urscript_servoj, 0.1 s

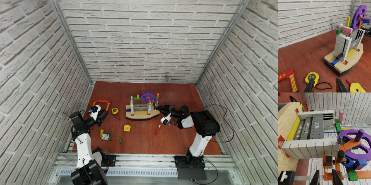R joints 8 108 30 79 -62 -88, 344 -110 148, 35 94 1, 2 -2 100, 20. L joints 32 52 29 -12 68 33, 267 286 209, 75 -63 -22, -64 -77 1, 34. Camera -107 56 915, 62 -1 -79, 1 -100 2
servoj([0.1349, 1.8843, 0.5245, 1.3861, -1.0760, -1.5311]) # right
rq_move(201) # right
servoj([0.5641, 0.9000, 0.4985, -0.2096, 1.1919, 0.5753]) # left
rq_move(162) # left

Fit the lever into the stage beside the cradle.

servoj([0.1281, 1.8715, 0.5292, 1.3893, -1.0832, -1.5377]) # right
rq_move(204) # right
rq_move(164) # left
